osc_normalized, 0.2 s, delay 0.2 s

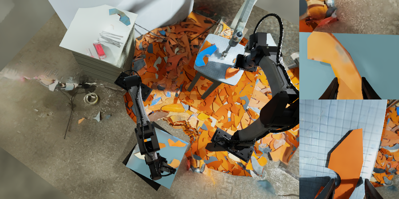R 348 -133 547, 25 6 -97, 27 -96 1, 47. L -284 -94 110, 8 -52 -85, -99 -15 0, 38. Camera -266 35 1420, 24 15 -96, 53 -85 0

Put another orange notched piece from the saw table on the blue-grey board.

[0.001, -0.002, 0.001, 0.000, 0.000, 0.000, -0.01, -0.004, -0.006, 0.003, 0.000, 0.000, 0.000, 1.00]
